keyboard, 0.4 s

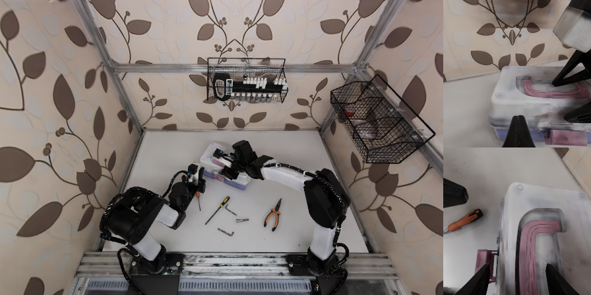R 2 751 504, -59 68 43, 42 -19 89, 61. L -94 733 474, 39 8 92, 92 2 -40, 0. Camera 885, -1 77 64, 100 1 0

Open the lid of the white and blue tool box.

R> x1
